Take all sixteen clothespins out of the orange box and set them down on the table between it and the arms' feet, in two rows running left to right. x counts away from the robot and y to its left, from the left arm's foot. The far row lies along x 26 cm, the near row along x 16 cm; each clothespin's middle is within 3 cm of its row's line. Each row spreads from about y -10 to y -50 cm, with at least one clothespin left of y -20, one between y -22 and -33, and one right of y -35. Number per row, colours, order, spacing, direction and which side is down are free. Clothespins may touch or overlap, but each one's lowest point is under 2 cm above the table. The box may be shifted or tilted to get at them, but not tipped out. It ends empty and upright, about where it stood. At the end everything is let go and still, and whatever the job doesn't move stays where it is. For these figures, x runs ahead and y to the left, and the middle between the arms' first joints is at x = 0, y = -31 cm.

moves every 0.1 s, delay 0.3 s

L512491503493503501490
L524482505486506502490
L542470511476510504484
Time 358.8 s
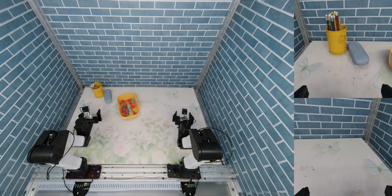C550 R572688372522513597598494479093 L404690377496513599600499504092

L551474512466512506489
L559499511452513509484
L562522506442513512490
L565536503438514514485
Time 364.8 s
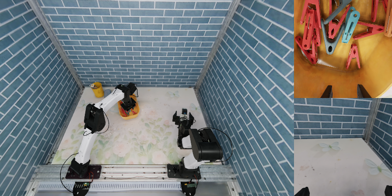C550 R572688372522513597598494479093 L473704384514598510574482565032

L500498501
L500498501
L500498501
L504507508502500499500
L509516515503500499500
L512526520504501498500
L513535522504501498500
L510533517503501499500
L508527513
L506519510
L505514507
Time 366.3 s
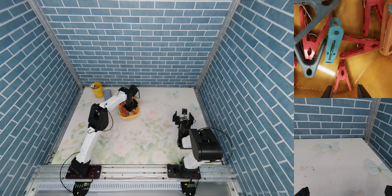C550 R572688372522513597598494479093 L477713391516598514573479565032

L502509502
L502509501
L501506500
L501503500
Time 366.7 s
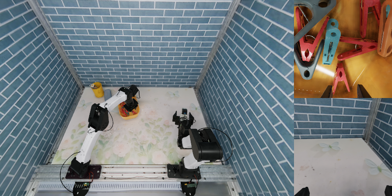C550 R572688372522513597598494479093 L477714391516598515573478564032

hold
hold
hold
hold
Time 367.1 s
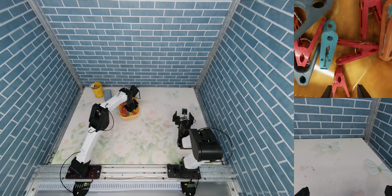C550 R572688372522513597598494479093 L477716392516598515574478564032

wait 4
L500503499
L501506499
L501507500499500501500
L501508500498500501500
L501509501
L501505502
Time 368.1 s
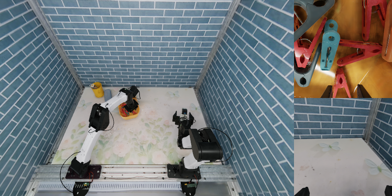C550 R572688372522513597598494479093 L477717391516598514574479564032

L501502501500499500500
L501503501499499500500
L500505501
L500507501
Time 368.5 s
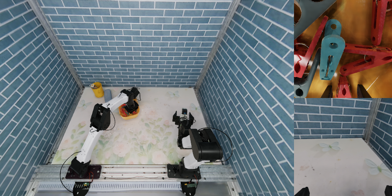C550 R572688372522513597598494479093 L477720391514598512575481564032

L500510500498499501500
L499512499
L499515499497499501500
L500500500500500500500
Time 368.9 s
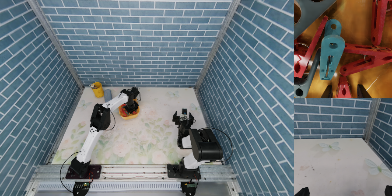C550 R572688372522513597598494479093 L477721391514598512575482564032

hold
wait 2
L500500500500500500468
L500501500500500500468
L500500501500500500482
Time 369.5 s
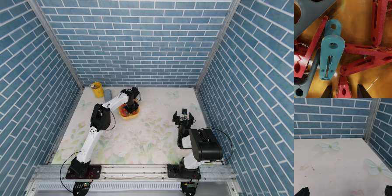C550 R572688372522513597598494479093 L477721391514598511575482564032

L500500500500500500483
L500500500500500500483
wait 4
L501490502502500499490
L502480504504500497490
L503463506507500495490
L504446508511500494490
L508424505513501492490
L511405502515503490490
L523405488514506491490
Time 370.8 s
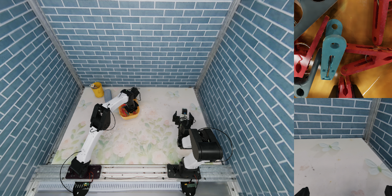C550 R572688372522513597598494479093 L477719391515598512575481564017

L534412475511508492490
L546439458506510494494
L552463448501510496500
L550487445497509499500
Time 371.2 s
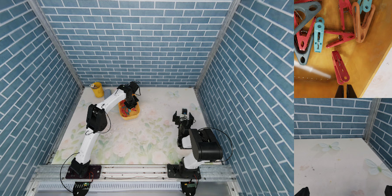C550 R572688372522513597598494479093 L482697390522594524575468557000

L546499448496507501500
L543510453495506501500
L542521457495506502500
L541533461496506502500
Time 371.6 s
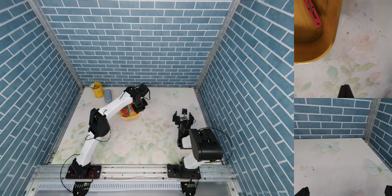C550 R572688372522513597598494479093 L501693372526595519583468545000

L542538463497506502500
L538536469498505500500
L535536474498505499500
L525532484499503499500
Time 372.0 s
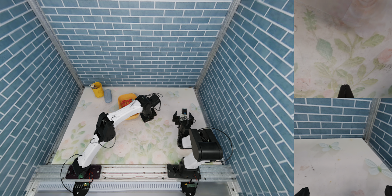C550 R572688372522513597598494479093 L515703357524597511589474537000

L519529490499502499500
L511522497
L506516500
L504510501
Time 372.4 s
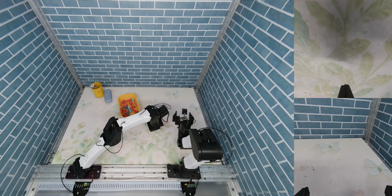C550 R572688372522513597598494479093 L524716347522597508592476530000

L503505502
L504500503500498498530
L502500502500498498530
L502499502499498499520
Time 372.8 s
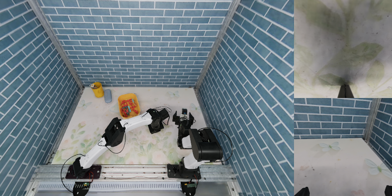C550 R572688372522513597598494479093 L525721347522597508592476530000

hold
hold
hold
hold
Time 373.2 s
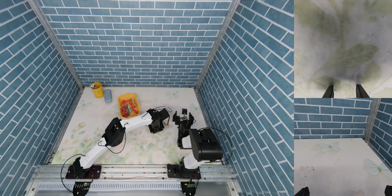C550 R572688372522513597598494479093 L526721348524597508592475530029

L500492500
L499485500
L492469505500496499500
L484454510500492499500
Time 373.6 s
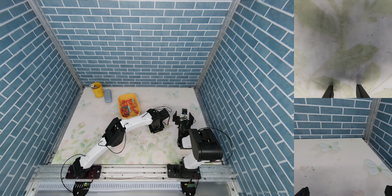C550 R572688372522513597598494479093 L526721348523597508592475531029

L470447521501488499500
L459438531502485498500
L450437539504483496500
L445441541504483496500
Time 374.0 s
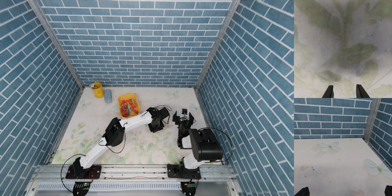C550 R572688372522513597598494479093 L523717349521598507591478536029

L443454540504482497500
L445465540504483498500
L444475539504483498500
L445477541505483498500
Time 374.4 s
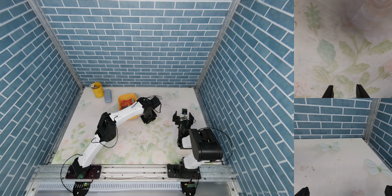C550 R572688372522513597598494479093 L508703364522597513581474552029

L446480542506484497500
L448481545508484496500
L460487536508486496500
L472491528508488496500
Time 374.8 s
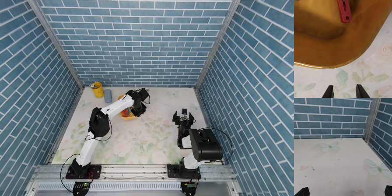C550 R572688372522513597598494479093 L489702377518597515570477567029

L489491517508492496500
L501490510507496496500
L504484508507498496500
L503481506507499497500
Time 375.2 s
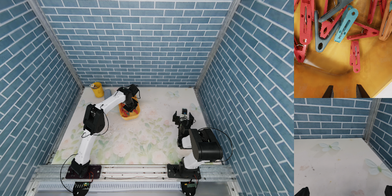C550 R572688372522513597598494479093 L477707386516597519559476577029

L502481504506500497500
L501482502505500498500
L500481502505500498500
L500481501505500498500
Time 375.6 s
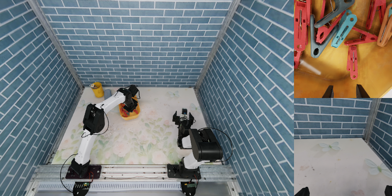C550 R572688372522513597598494479093 L478707388517596521558473577029

L500482502505500498500
L501485502504500499500
L501492502
hold
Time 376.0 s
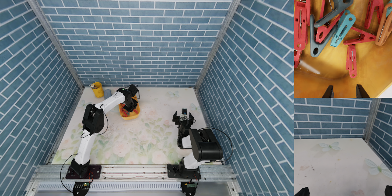C550 R572688372522513597598493479093 L478705388518596523557470576029

L500502500
hold
hold
hold
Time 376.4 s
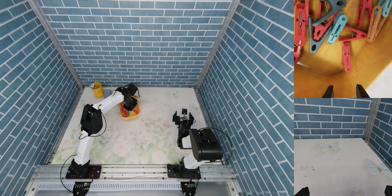C550 R572688372522513597598493479093 L478702388519595526557468576029

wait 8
L500502500
L500503499
L500503499
L500504499
L500504499
L501513507500502500500
L502522515502503500500
L504529521503504499500
L506531524504506499500
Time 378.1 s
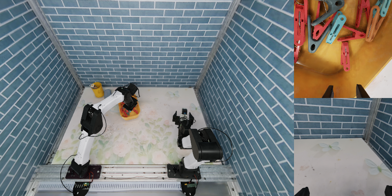C550 R572688372522513597598493479093 L478702388519595526557468576029

L505523522505505498500
L504515519505504498500
L502506515505503497500
L502503512504503497500
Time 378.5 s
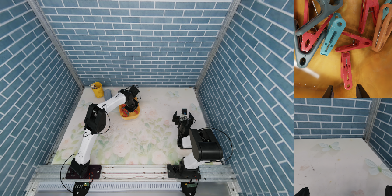C550 R572688372522513597598493479093 L480714392518595524561470574029

L500503509503502498500
L499504506
L498504504
L498504504
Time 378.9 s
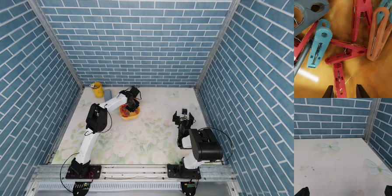C550 R572688372522513597598493479093 L481714395520594528561466571029

L498504503
L498504502
L499504501
L500503499
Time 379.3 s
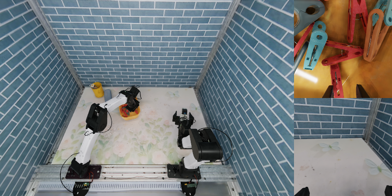C550 R572688372522513597598493479093 L481714396520594529561465571029

L500502498
L500501498
hold
hold
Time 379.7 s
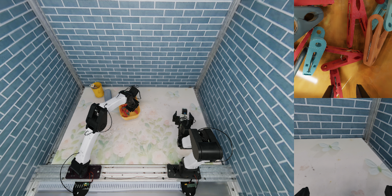C550 R572688372522513597598493479093 L480715396521594529562465570029

hold
L500502500
L500505499499500501500
L499506499
L499508499
L499509498498500501500
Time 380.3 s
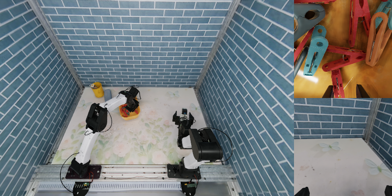C550 R572688372522513597598493479093 L480716396521594528562465570029

L499509498
L499510498498500501500
L499510498498500502500
L499509498
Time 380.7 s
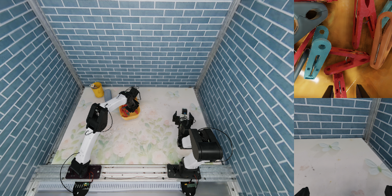C550 R572688372522513597598493479093 L480718395520594527562467571029

L499510498
L499511498498500502500
L499513498498500502500
L498515497497500502500
